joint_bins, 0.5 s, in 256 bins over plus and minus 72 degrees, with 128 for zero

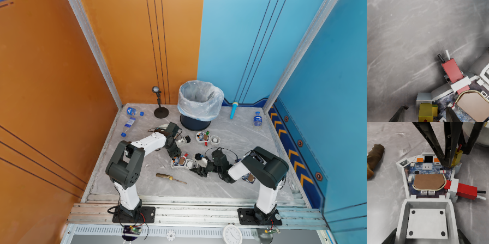R joints 40 110 29 50 -30 -16, 252 14 18, 25 86 -44, 96 -29 -1, 54. L joints -26 103 66 -37 13 37, 322 108 41, 14 -32 -94, -90 -43 1, 42. Camera -119 75 865, 64 0 -77, 1 -100 1

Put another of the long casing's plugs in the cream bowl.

128 128 128 128 128 128 35 128 127 127 129 128 128 0
